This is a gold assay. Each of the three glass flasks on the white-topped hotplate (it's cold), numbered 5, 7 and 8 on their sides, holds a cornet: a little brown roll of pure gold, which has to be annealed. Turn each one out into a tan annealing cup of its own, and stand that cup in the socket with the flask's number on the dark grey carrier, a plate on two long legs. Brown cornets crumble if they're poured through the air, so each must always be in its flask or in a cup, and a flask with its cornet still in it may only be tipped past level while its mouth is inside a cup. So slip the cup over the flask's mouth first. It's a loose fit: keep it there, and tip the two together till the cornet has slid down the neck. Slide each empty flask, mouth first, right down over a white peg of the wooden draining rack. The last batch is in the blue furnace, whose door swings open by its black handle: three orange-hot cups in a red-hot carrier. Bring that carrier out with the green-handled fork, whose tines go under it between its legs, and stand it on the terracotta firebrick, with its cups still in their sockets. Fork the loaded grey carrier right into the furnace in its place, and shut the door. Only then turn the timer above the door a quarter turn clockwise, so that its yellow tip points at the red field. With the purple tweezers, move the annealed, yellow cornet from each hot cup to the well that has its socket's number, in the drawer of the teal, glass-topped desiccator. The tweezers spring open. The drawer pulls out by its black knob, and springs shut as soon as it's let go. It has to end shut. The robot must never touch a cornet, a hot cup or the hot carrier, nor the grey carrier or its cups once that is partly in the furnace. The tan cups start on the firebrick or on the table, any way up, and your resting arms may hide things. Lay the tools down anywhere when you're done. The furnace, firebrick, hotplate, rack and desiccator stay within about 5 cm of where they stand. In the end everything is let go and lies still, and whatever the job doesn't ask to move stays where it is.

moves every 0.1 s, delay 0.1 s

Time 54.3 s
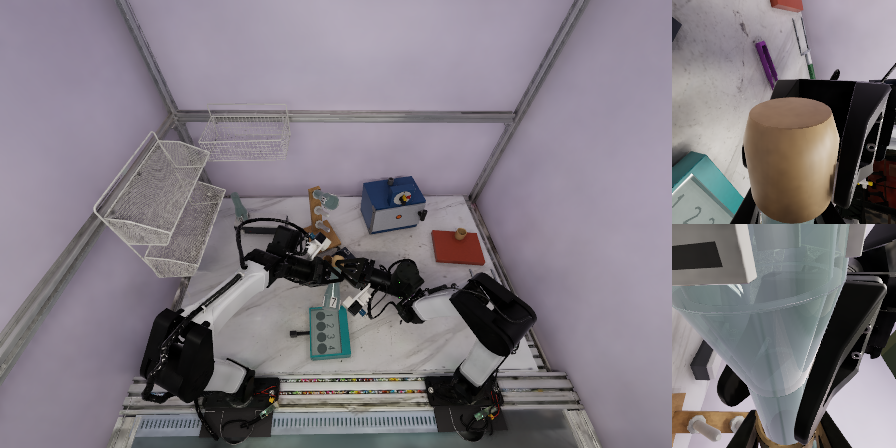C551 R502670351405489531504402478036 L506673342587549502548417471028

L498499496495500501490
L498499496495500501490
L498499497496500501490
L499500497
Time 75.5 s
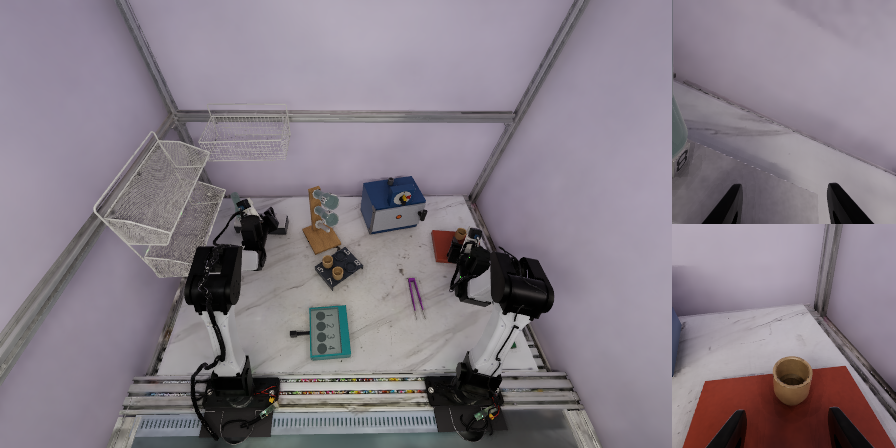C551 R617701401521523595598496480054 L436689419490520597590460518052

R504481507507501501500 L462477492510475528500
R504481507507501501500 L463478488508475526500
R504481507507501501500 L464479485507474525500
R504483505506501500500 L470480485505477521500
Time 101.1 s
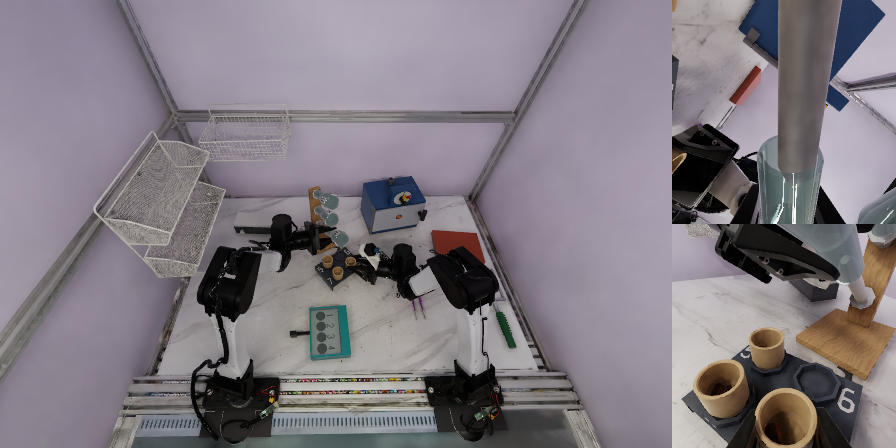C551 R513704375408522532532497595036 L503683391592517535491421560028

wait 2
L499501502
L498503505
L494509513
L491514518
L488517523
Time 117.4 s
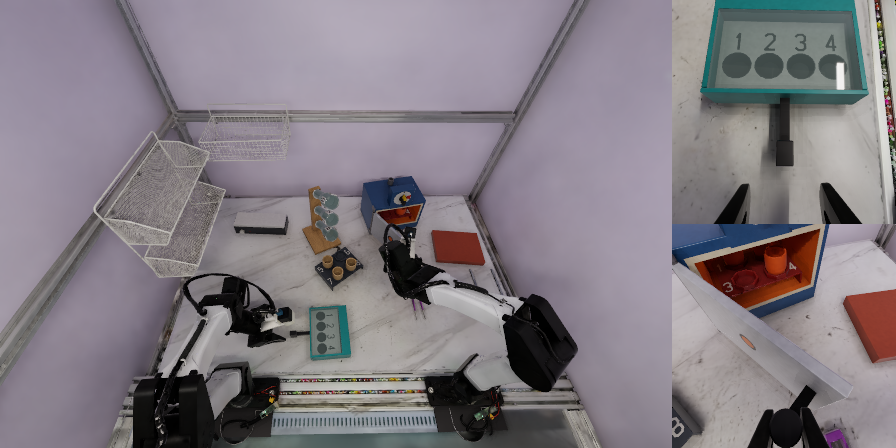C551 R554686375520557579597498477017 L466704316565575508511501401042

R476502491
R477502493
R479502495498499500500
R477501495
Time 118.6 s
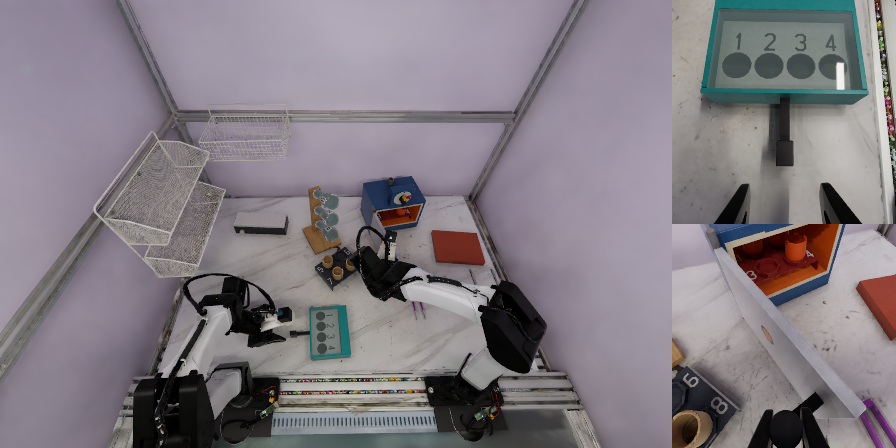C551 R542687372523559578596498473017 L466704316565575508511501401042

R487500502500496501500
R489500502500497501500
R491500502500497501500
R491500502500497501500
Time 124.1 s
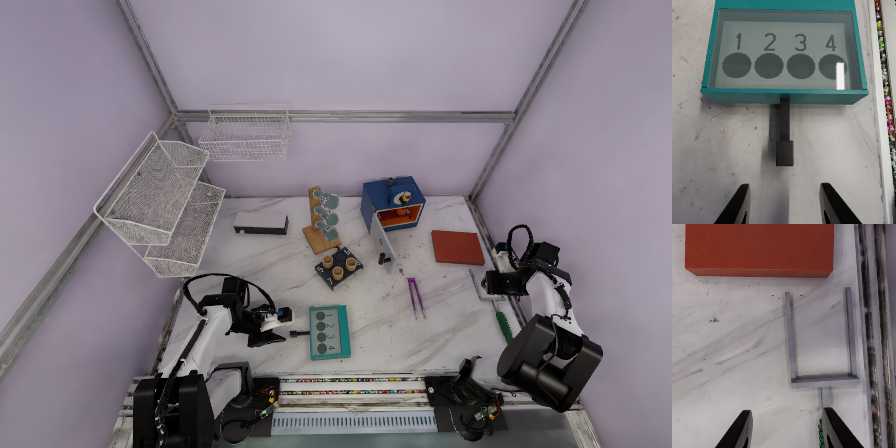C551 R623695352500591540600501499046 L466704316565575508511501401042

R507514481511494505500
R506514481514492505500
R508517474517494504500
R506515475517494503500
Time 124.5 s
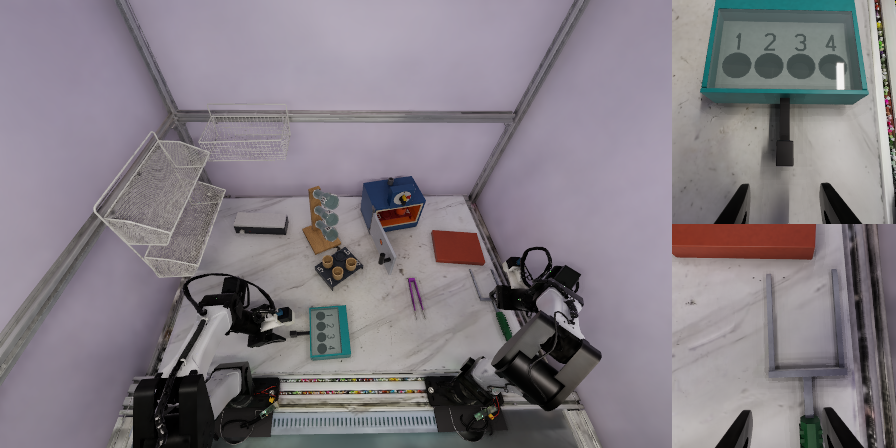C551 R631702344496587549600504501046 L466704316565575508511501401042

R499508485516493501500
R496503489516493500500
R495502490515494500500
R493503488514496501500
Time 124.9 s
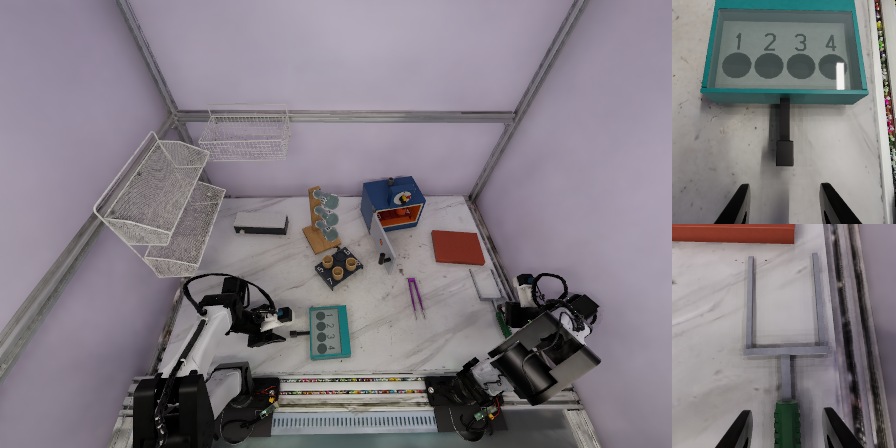C551 R635705338497581559600502503046 L466704316565575508511501401042

R492501491512496501500
R490501493511497502500
R489499496509497503500
R488500495508498503500
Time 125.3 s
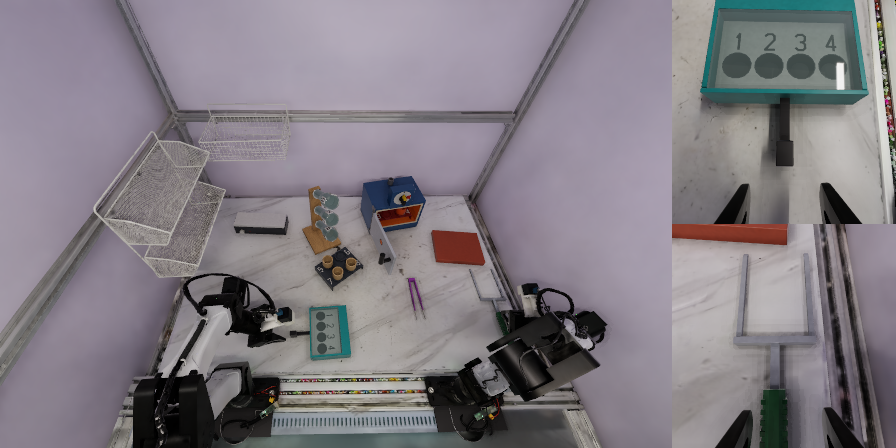C551 R638707335499575566600498504046 L466704316565575508511501401042

R487500495508498503500
R488502493509499503500
R488501493509499503500
R487500495507499504500
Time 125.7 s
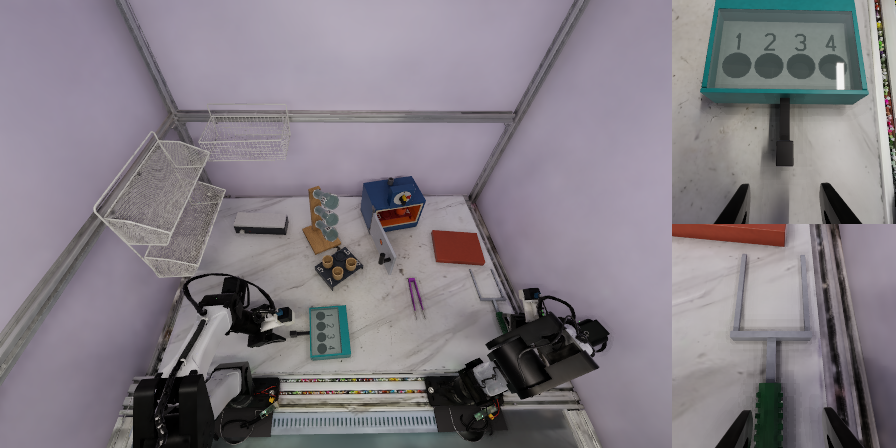C551 R639707333501572569600494504046 L466704316565575508511501401042

R486499499506499505500
R485499500505499506500
R485499500505499507500
R485499499504499507500
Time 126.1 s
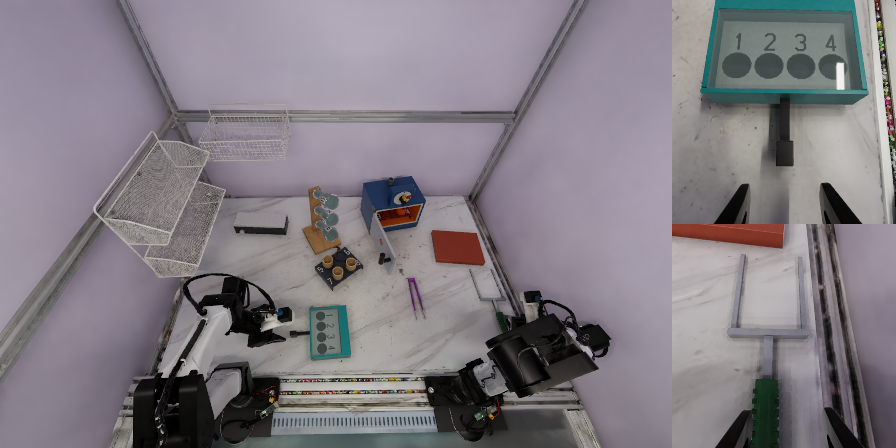C551 R639707332502570571600492505046 L466704316565575508511501401042

R485500499504500507500
R486501499503500507500
R488501500502500506500
R494500500501500504500
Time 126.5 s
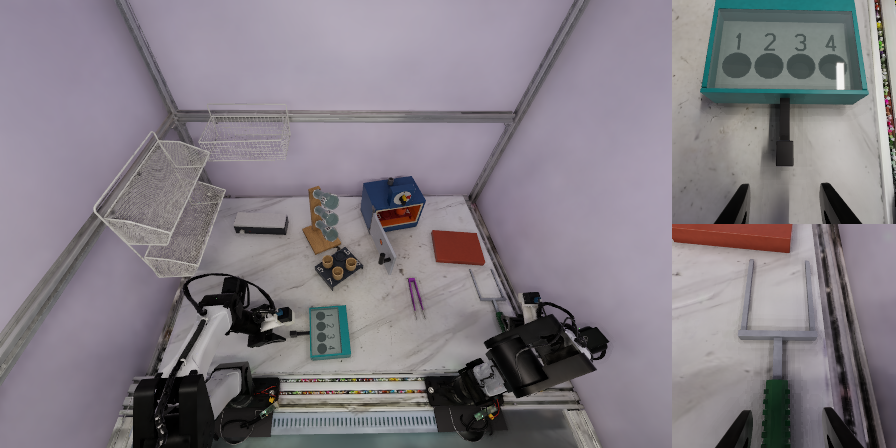C551 R636707332499568573600495505046 L466704316565575508511501401042

R497500500
hold
hold
hold
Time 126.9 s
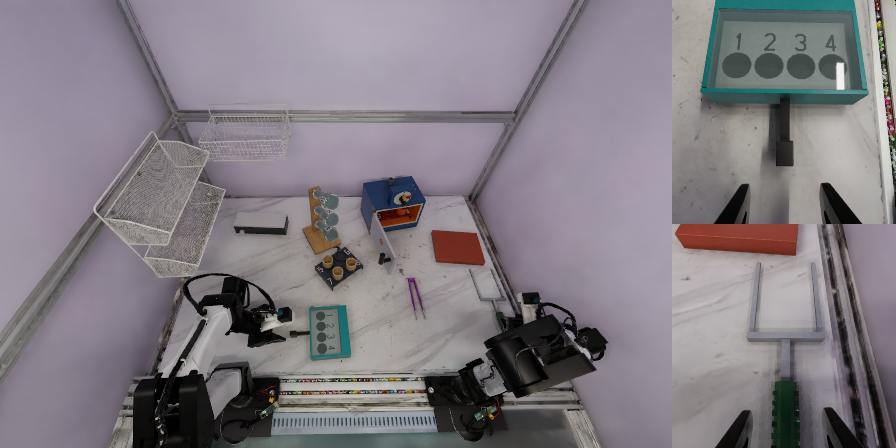C551 R635707332497567574600498506046 L466704316565575508511501401042

hold
R501502499
R501505499
R500511500
R501516500
R503515501
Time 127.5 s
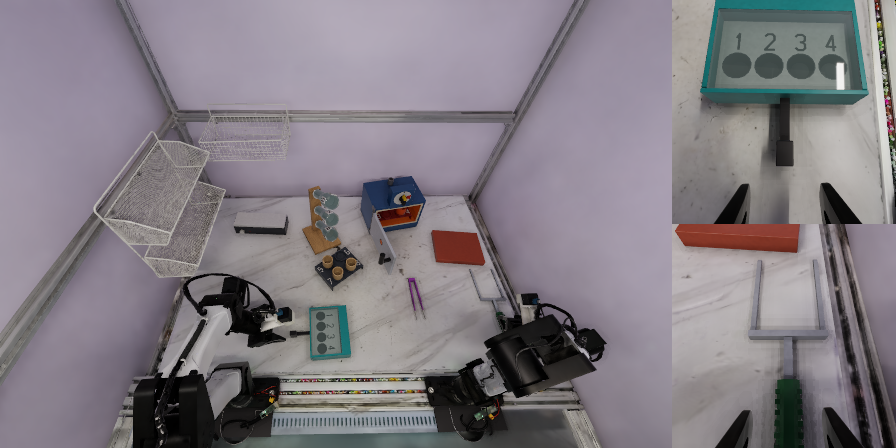C551 R634708332497568574600499505046 L466704316565575508511501401042

R504514501
R506511502500501498500
R505511502
R505511502
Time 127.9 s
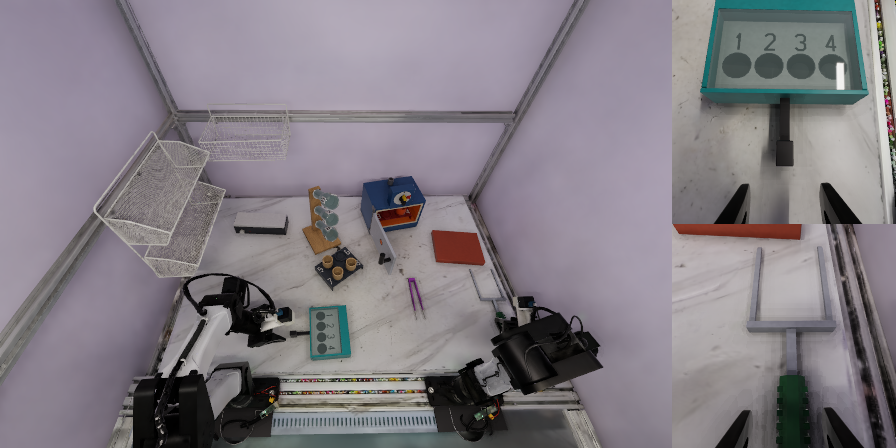C551 R634713331497568573600499505046 L466704316565575508511501401042

R504510502
R504510502
R504511502
R504509502
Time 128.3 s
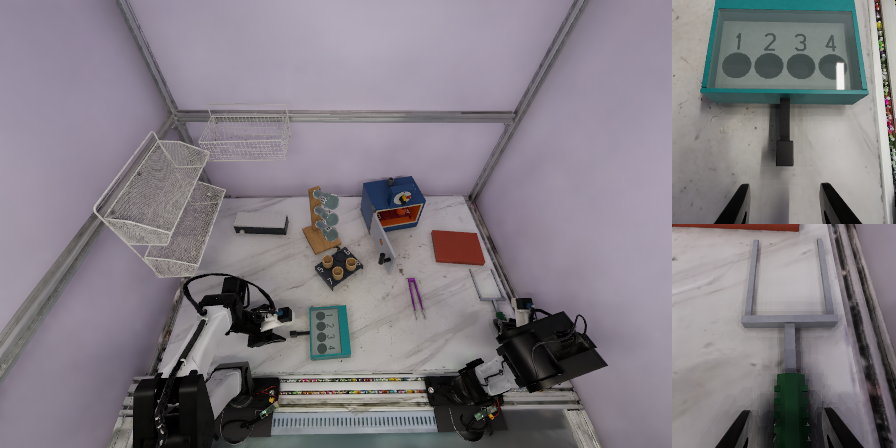C551 R634715331497568574600499505046 L466704316565575508511501401042

R503506501
R503503501
R503503501
R502503501
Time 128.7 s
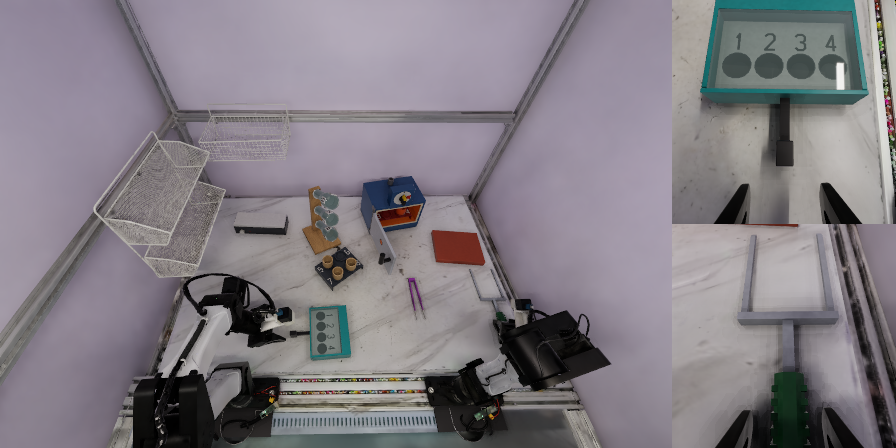C551 R635716332498568574600499504046 L466704316565575508511501401042

R502503501
R501503501
R501502501
hold
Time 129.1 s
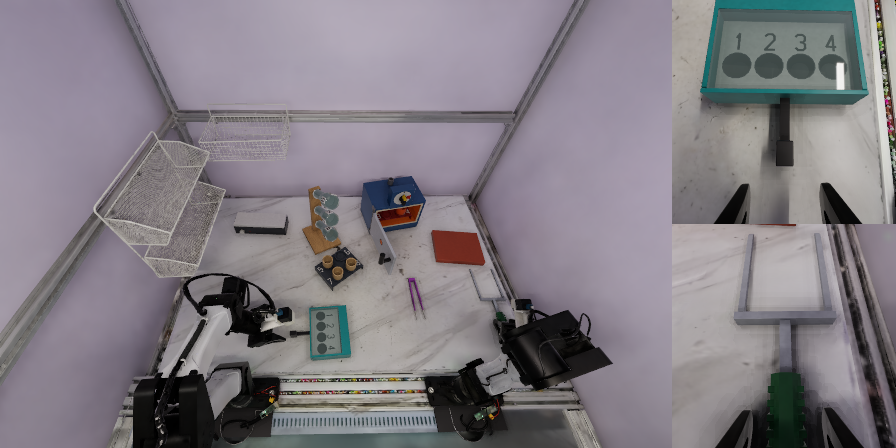C551 R635717332498567574600498504046 L466704316565575508511501401042

R501501500499500501463
R500501499499500501463
R500501500499500501482
R500501500499500500487
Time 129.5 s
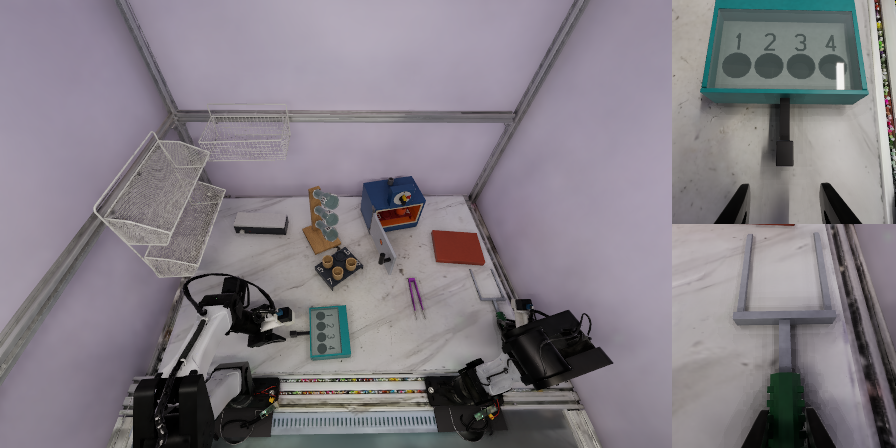C551 R635717332498567574600499504023 L466704316565575508511501401042

R500501499499500500487
R500500499499500500487
R500501499
R500501499
R500500499
R500500499
R498496500500500502490
R495491500501500504490
R495477500503500505490
R495465500505500504490
R496457503505500502490
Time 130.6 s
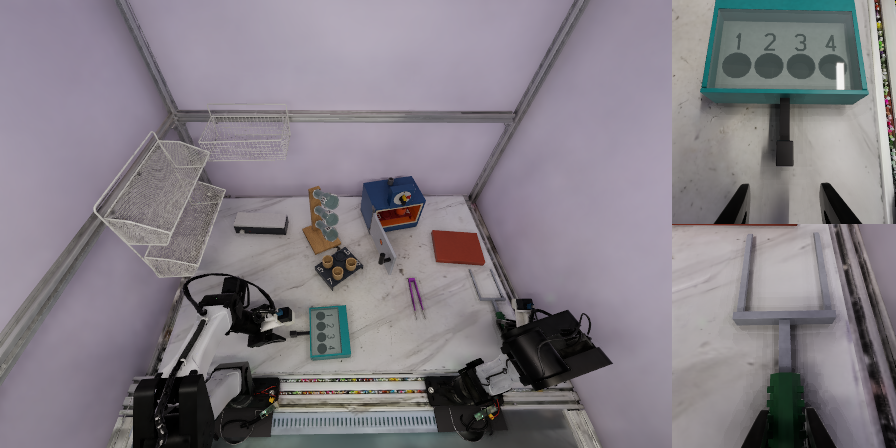C551 R634716331495568573600503504023 L466704316565575508511501401042

R500453509506499499490
R497459517503498498490
R492467523500497499490
R484474529497496499490
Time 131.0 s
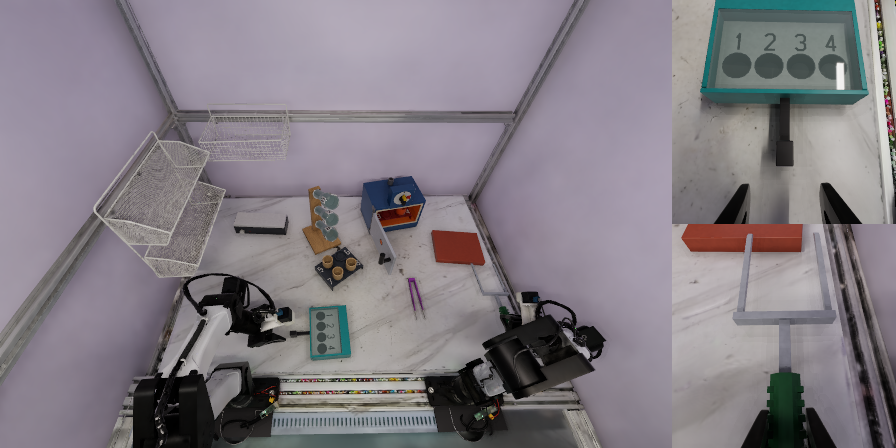C551 R632706333494569572600504505023 L466704316565575508511501401042

R484477531496496498490
R485476532496498496490
R486473533498499495490
R485470533500500494490
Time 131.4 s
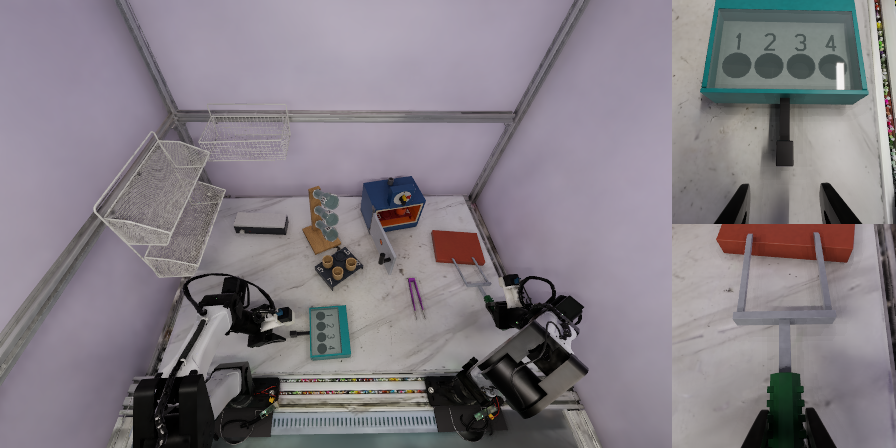C551 R622704341486576563599506514023 L466704316565575508511501401042

R484469533502501493490
R482470534504502493490
R481470535506503492490
R480471537509503493490
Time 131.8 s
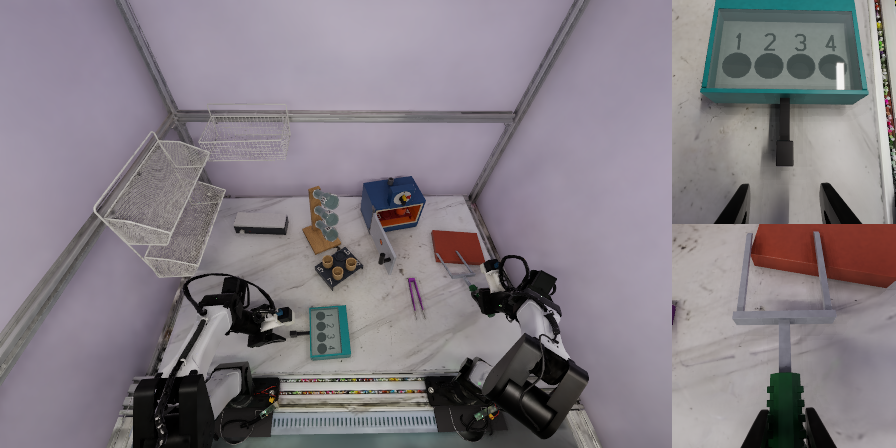C551 R611701348485581557598505520023 L466704316565575508511501401042

R480472538512504493490
R492473532513505494490
R490474533515506494490
R484476535517505495490
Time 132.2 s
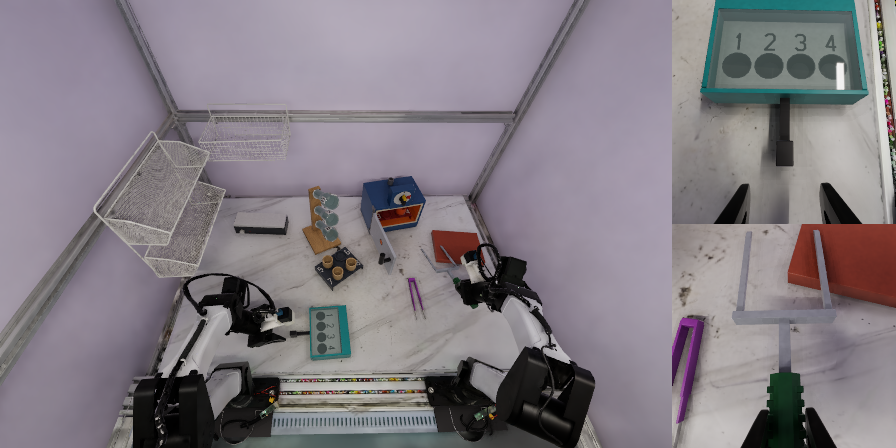C551 R601700353485583554597502523023 L466704316565575508511501401042

R487476533517504495490
R481478532519503498490
R479479532520504499490
R481478531521504499490
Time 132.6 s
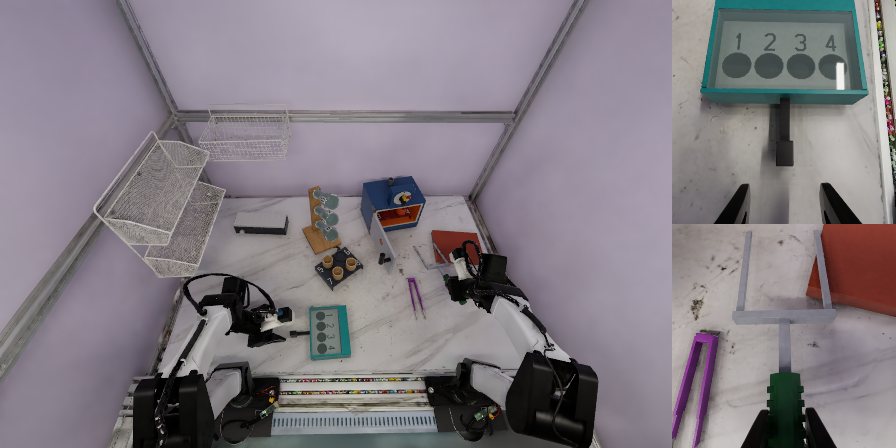C551 R594701356487582555598500522023 L466704316565575508511501401042

R475476532522503501490
R474474533524503502490
R480472533523504502490
R479473532522502503490
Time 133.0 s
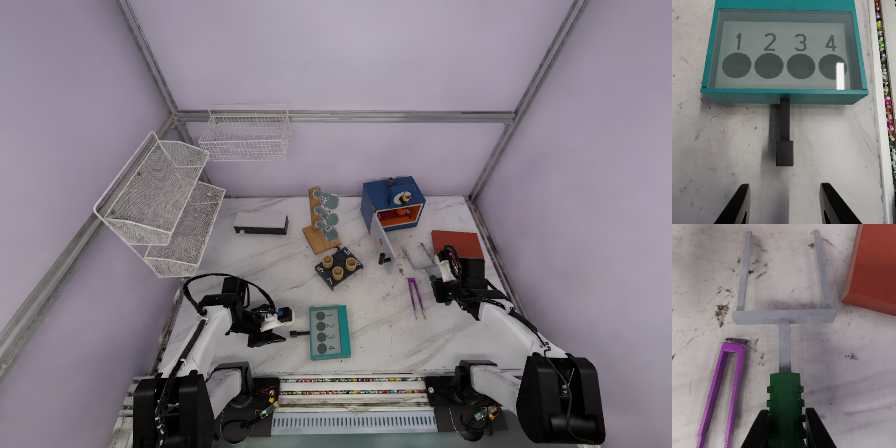C551 R583705357486580558597499524023 L466704316565575508511501401042

R482473533522503503490
R485473532521503503490
R485474532520501504490
R489473534520502504490
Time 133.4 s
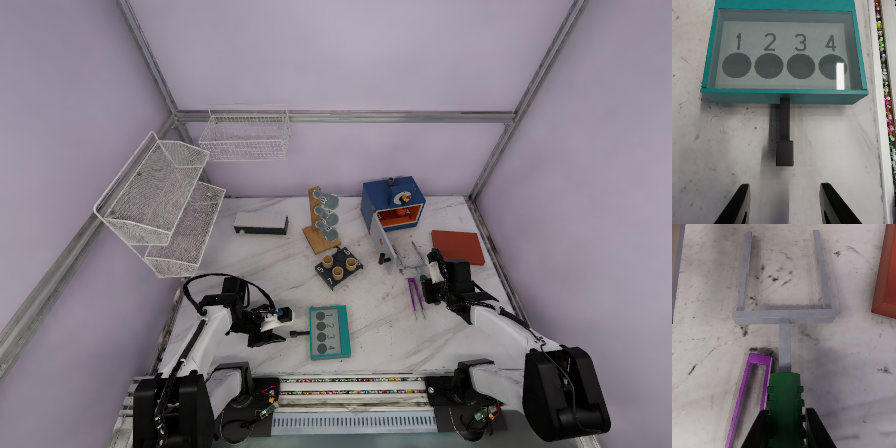C551 R576707359485578560597499525023 L466704316565575508511501401042

R491472534520501504490
R493472534519501503490
R494472533518501503490
R495472534518501503490
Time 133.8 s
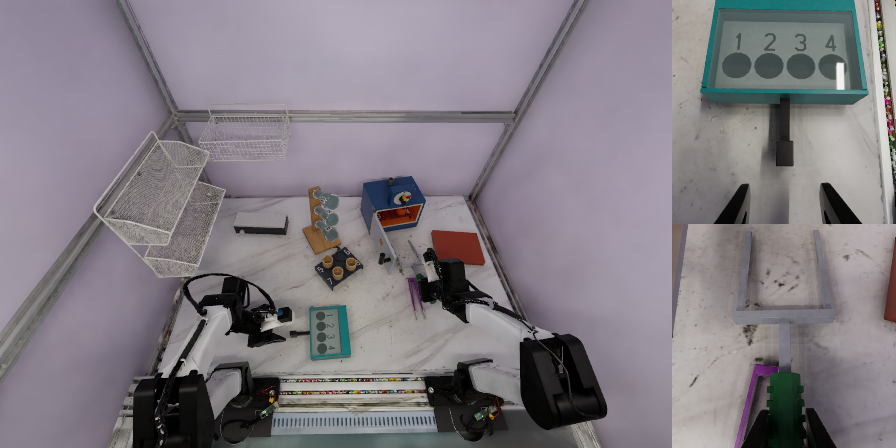C551 R574709361485578561597499525023 L466704316565575508511501401042

R495470534518501503490
R495470533518501503490
R495472532517501503490
R495472530516500503490
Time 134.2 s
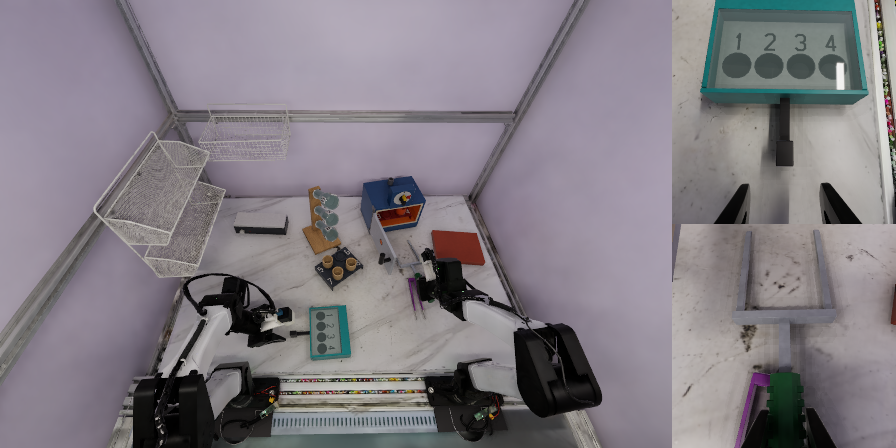C551 R574711362485578561597499525023 L466704316565575508511501401042

R496471528516500502490
R497470526515500502490
R497470525515500502490
R497470525515500502490
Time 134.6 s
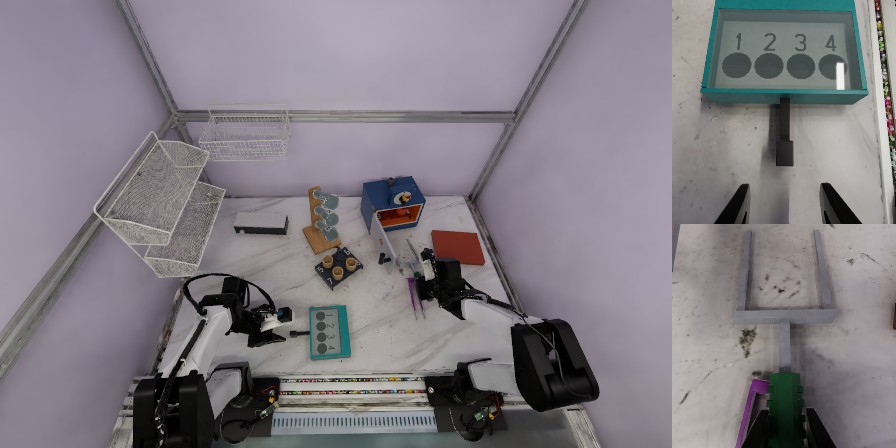C551 R574711364485577562597499525023 L466704316565575508511501401042

R497470525515500502490
R497470525514500502490
R497471524514500502490
R497474521513500502490
R498480516511500502490
R499486510508500501490
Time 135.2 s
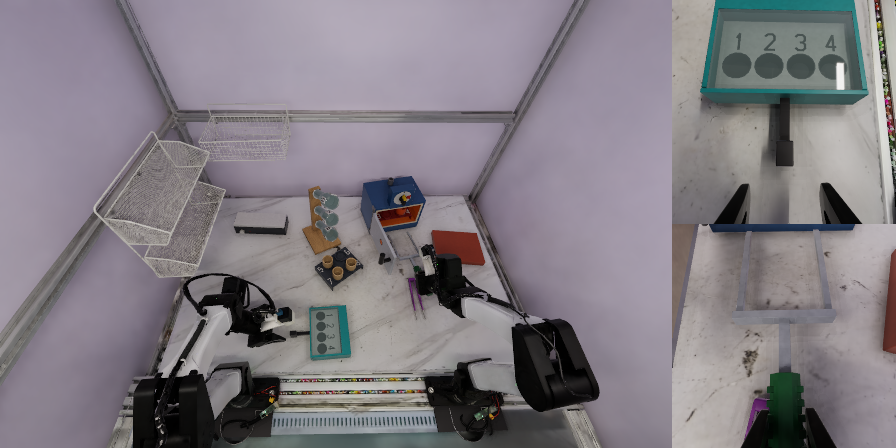C551 R573707368484572567597499525023 L466704316565575508511501401042

R499489507505500501490
R499493504503500501490
R500495502
R500496501
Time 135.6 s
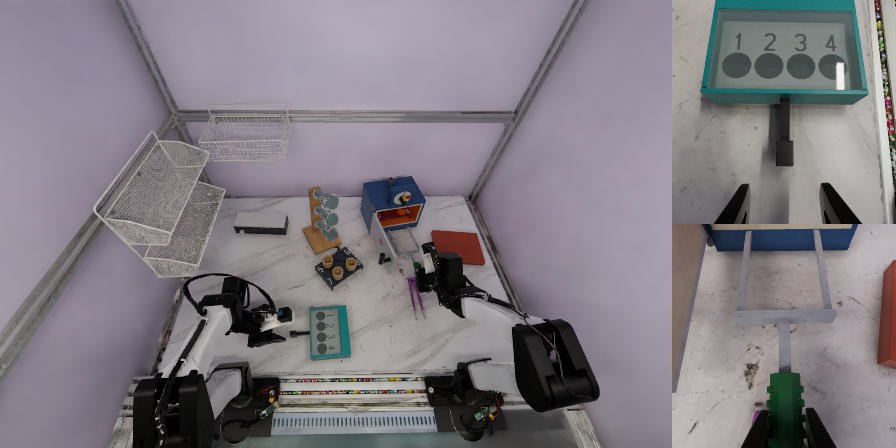C551 R573705370483569570597498525023 L466704316565575508511501401042

R499498500
hold
hold
hold
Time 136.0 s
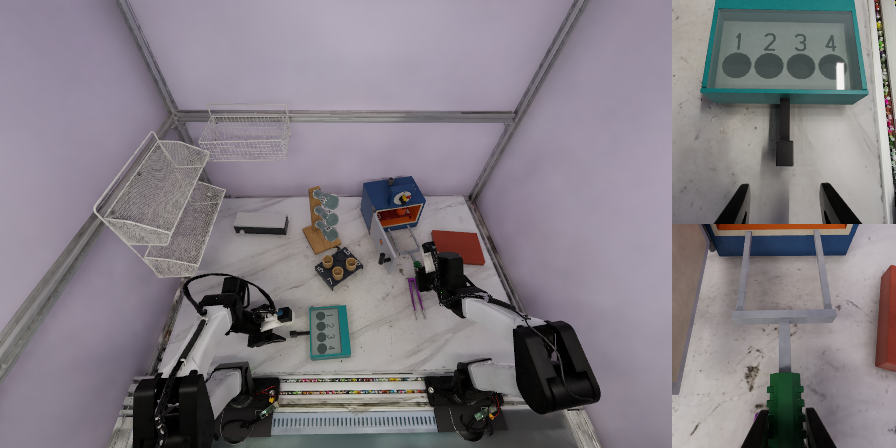C551 R572704370483568571597498525023 L466704316565575508511501401042

R500500501
R499500503
R498499507
R496500510
R496503512
R496507513
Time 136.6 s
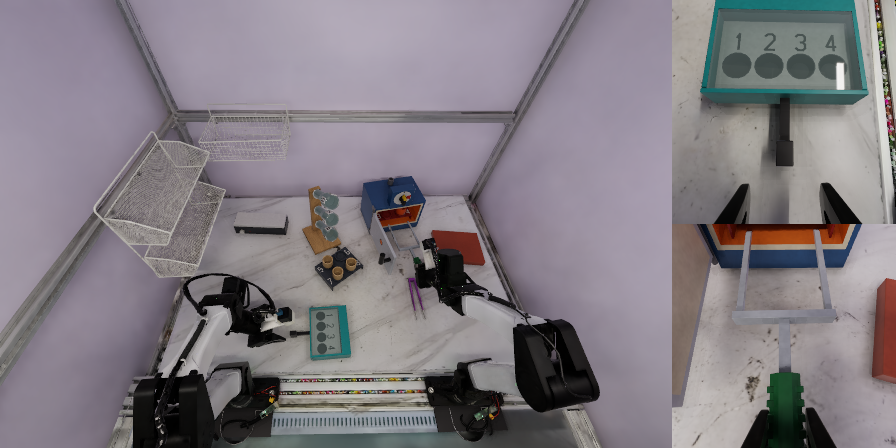C551 R572701373483567573597498524023 L466704316565575508511501401042

R496509513
R496509512
R497508509
R497507507
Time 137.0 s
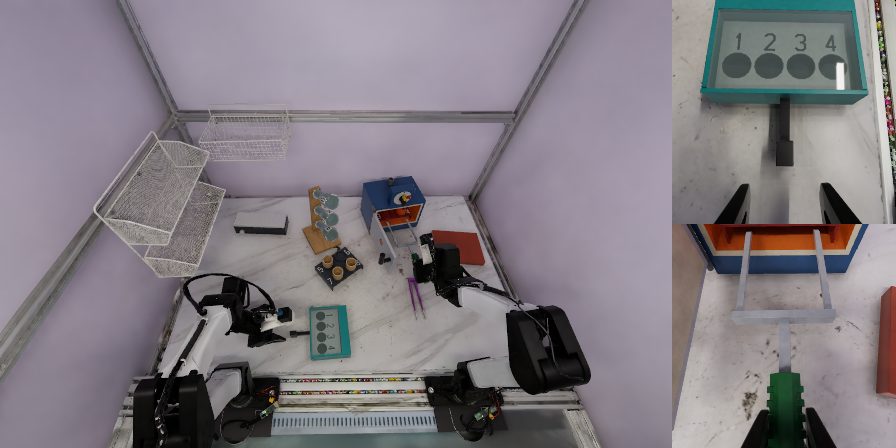C551 R571702377483567572597498524023 L466704316565575508511501401042

R497506507
R496506508
R496507507
R497506507499500501490
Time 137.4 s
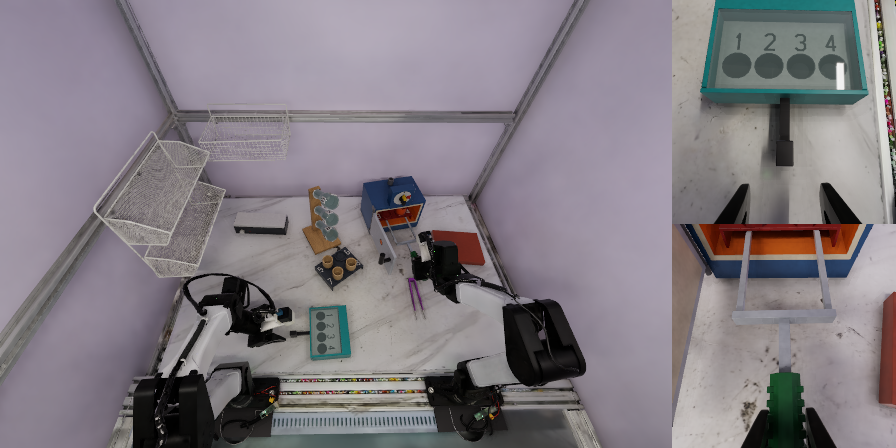C551 R571702379483567572597498525023 L466704316565575508511501401042

R497506507
R498505505
R498505504
R498505502
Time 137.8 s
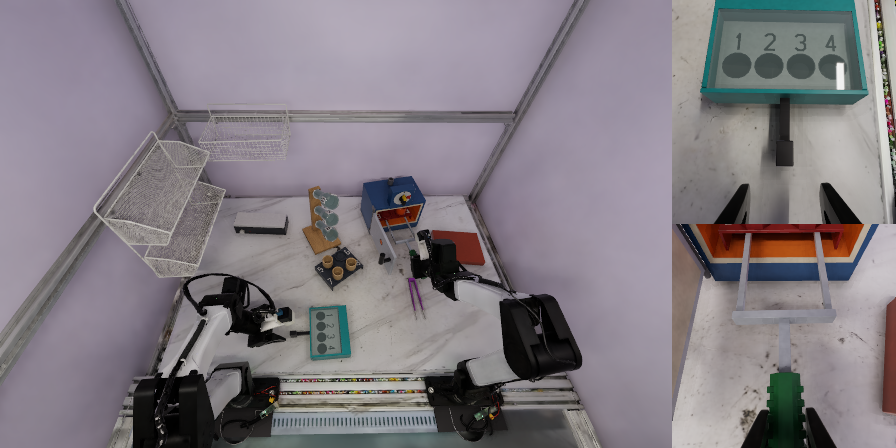C551 R570703381483568572597498525023 L466704316565575508511501401042

R498505502
R498505501
R498505501
R498504501
R499504500
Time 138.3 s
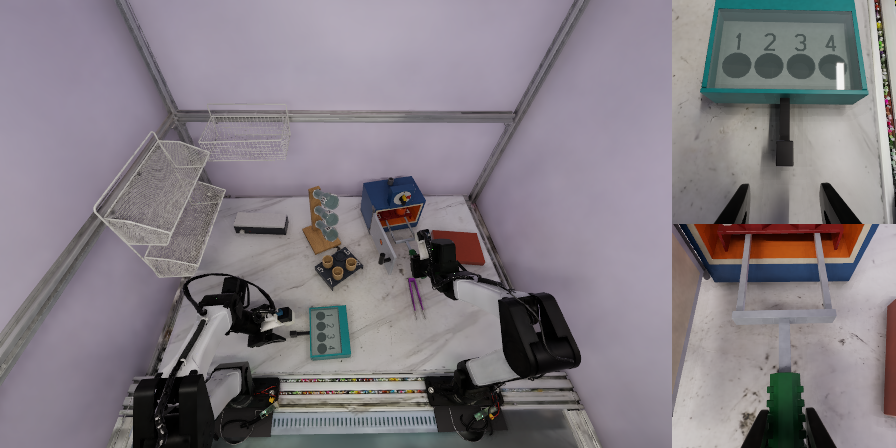C551 R570703381483567572597498524023 L466704316565575508511501401042

R499502499
R499501499
R499501499
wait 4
R500501501
R499501503500501500490
R498501508
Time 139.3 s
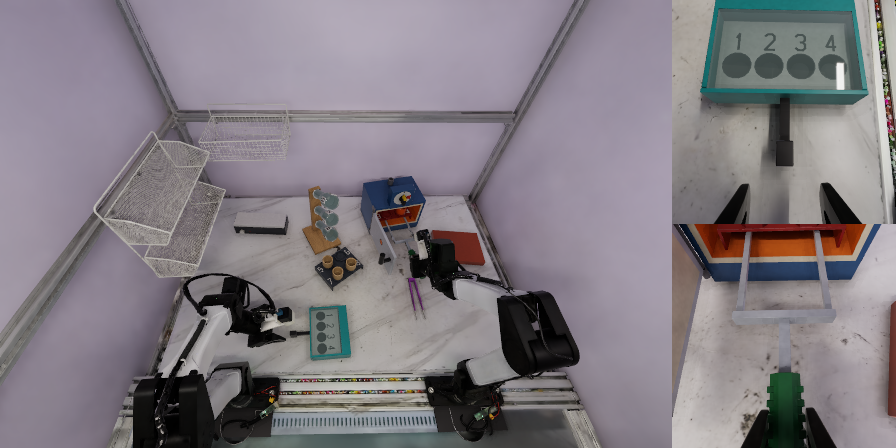C551 R570704382483568572597499524023 L466704316565575508511501401042

R496500513
R496499517
R497498518
R498499519
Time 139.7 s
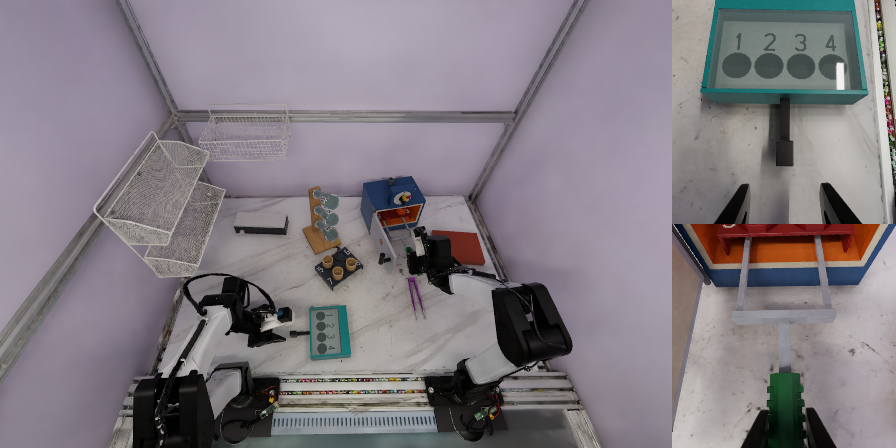C551 R568704385482568571597500525023 L466704316565575508511501401042

R498500520
R498500522
R498499523
R498499524
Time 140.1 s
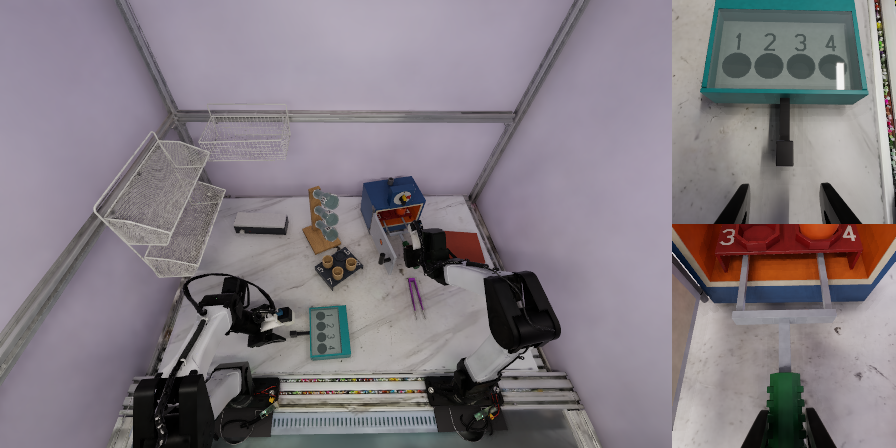C551 R566704392481568571597500525023 L466704316565575508511501401042

R498500524
R498501522499502498490
R499502519498502498490
R501502511497502498490
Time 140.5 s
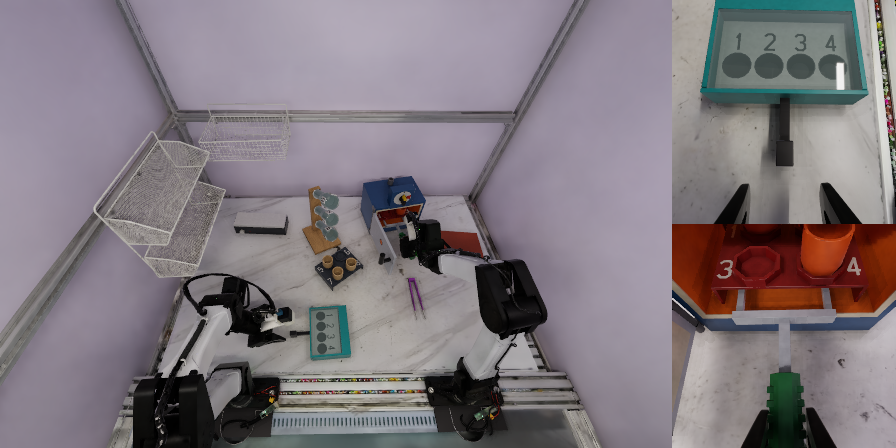C551 R564703401481566572597500525023 L466704316565575508511501401042

R503498504497502498490
R504494499497502498490
R505490498498502498490
R505486498499502498490
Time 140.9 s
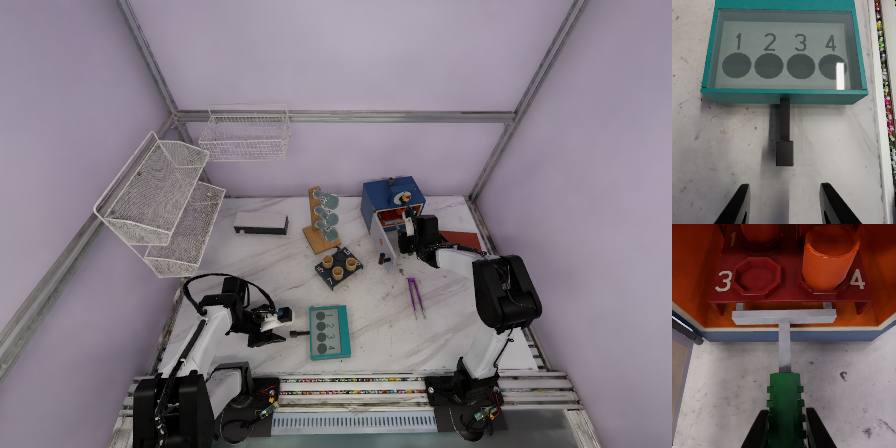C551 R563703404481568571597500525023 L466704316565575508511501401042

R504483498
R504480499501502498490
R504482499
R504483499502502499490
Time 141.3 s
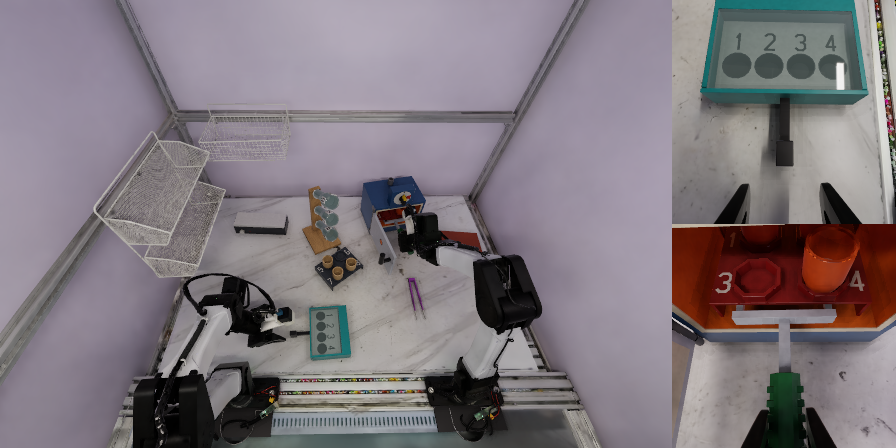C551 R563702404482569570597500525023 L466704316565575508511501401042

R504483499503501499490
R504483499503501499490
R504483499503502499490
R504483499503502499490
R504484500503501499490
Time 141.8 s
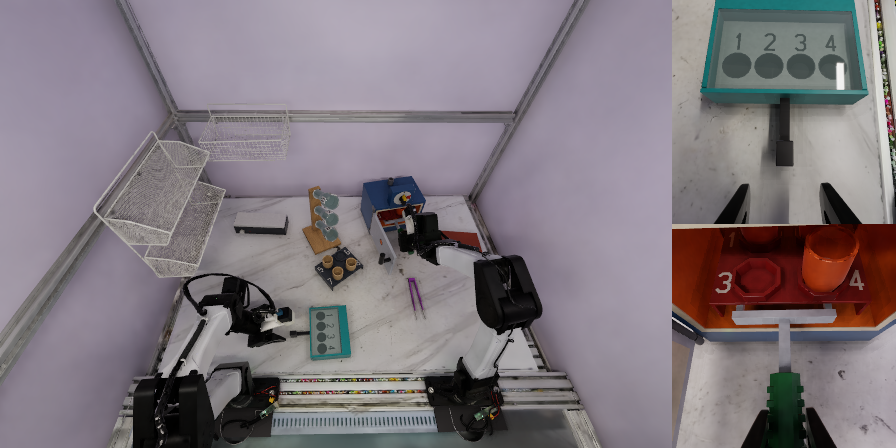C551 R563701404482569570597500525023 L466704316565575508511501401042

R503487501
R502490503503501500490
R501492504503500500490
R501494504
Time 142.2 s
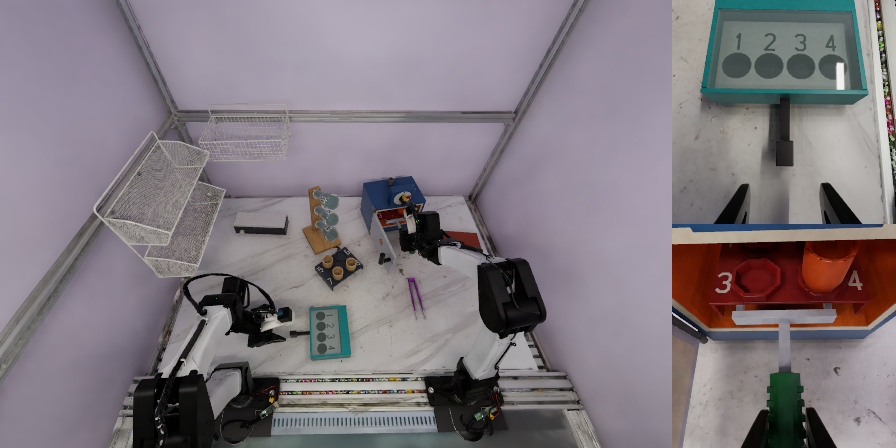C551 R563699403483570570597500524023 L466704316565575508511501401042

R500495504
R500495504
R500495500
R501494497
R502495486
R505499476
R507506465
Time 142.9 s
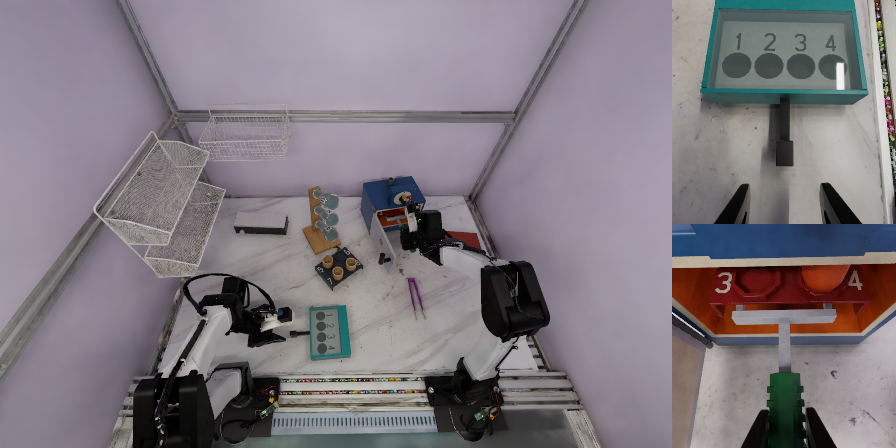C551 R564695402482567572597499524023 L466704316565575508511501401042

R508512461
R507512462
R507512462
R507512463
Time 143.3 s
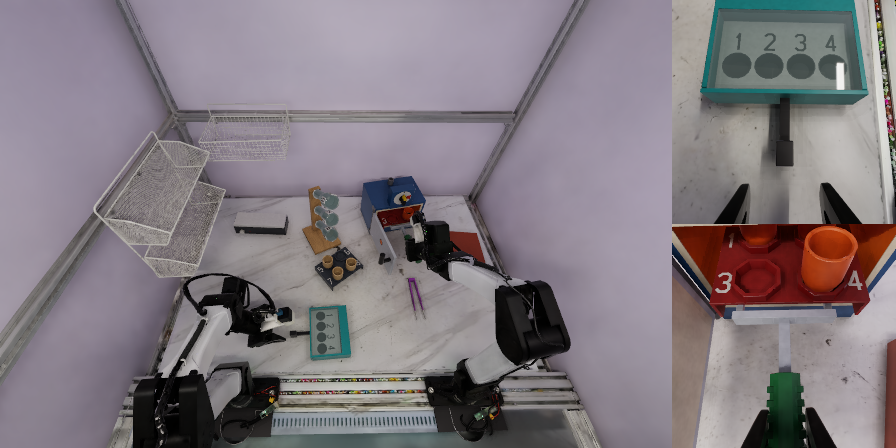C551 R566695390483567572597499524023 L466704316565575508511501401042

R508513462
R509514462498499499490
R510514461497499499490
R513513461497499499490
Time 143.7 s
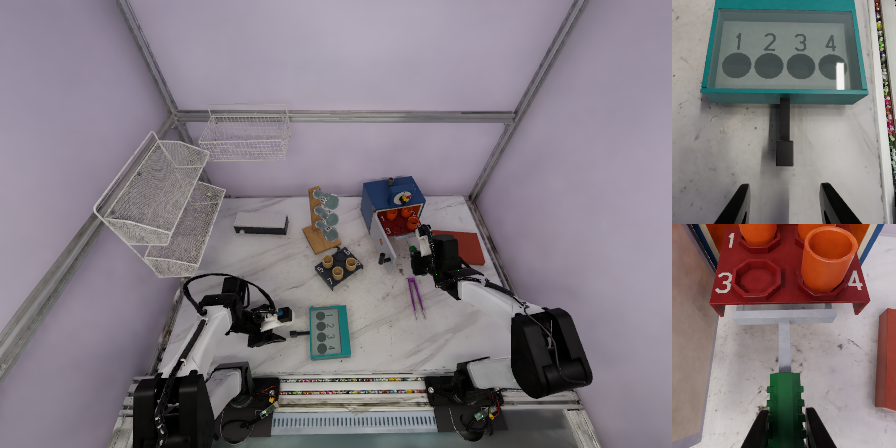C551 R569695378482567573597499524023 L466704316565575508511501401042

R516513461497499499490
R524514468496502499490
R531518474494504499490
R538523483492507499490
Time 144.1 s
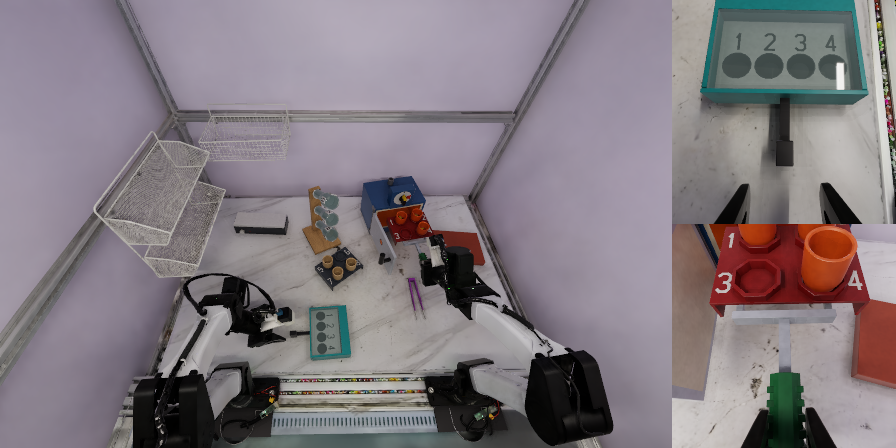C551 R575690369485562577598498521023 L466704316565575508511501401042

R541525488492508499490
R531526491492506500490
R529524493492505501490
R530522494493505502490
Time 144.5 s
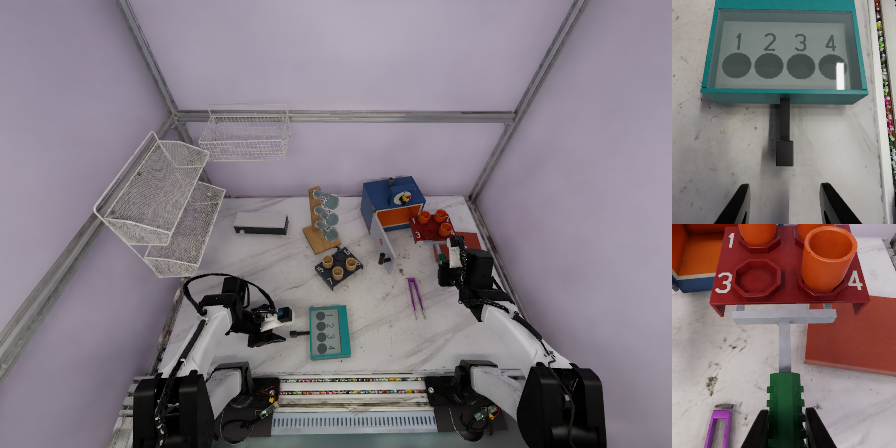C551 R590690369496562578600496509023 L466704316565575508511501401042

R527521495493504502490
R530521497494505502490
R527520499494503502490
R523519500495502502490
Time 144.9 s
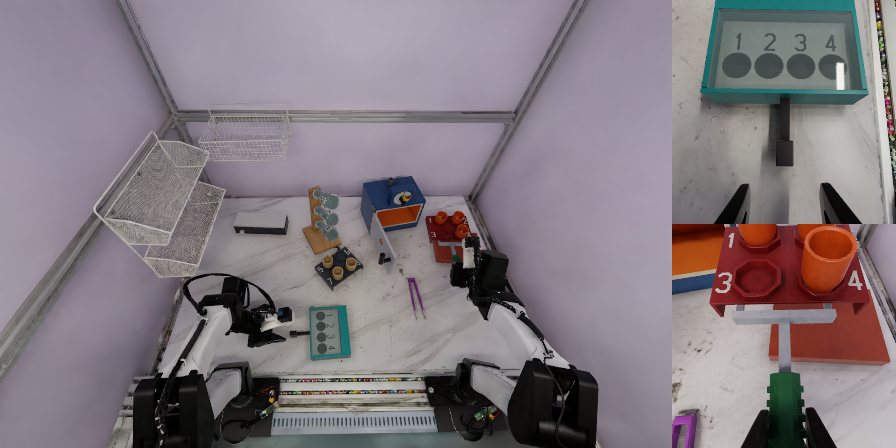C551 R601691368504563577600496499023 L466704316565575508511501401042

R519518502496500502490
R514516504498498502490
R512515505499496502490
R510513505500496502490
